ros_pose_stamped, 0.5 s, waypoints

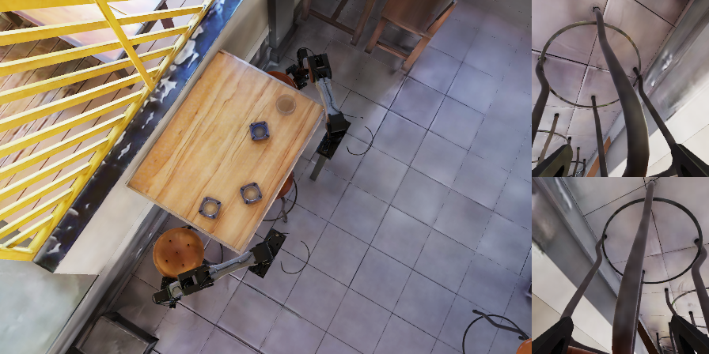R 374 -622 -323, 33 14 -93, -88 39 -25, 92. L 342 651 -323, 34 -12 -93, 87 42 26, 92. Camera -44 398 1789, 12 -21 -97, -86 -50 0
right_pose: {position: {x: 0.3735, y: -0.6218, z: -0.3226}, orientation: {x: -0.550, y: 0.815, z: -0.036, w: 0.178}}
right_gripper: {position: 0.0918}
left_pose: {position: {x: 0.3417, y: 0.6514, z: -0.3227}, orientation: {x: 0.537, y: 0.823, z: 0.044, w: 0.180}}
left_gripper: {position: 0.0916}

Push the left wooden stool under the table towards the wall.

right_pose: {position: {x: 0.4015, y: -0.5281, z: -0.3207}, orientation: {x: -0.614, y: 0.763, z: 0.033, w: 0.201}}
right_gripper: {position: 0.0920}
left_pose: {position: {x: 0.3810, y: 0.5659, z: -0.3184}, orientation: {x: 0.599, y: 0.776, z: -0.026, w: 0.198}}
left_gripper: {position: 0.0918}
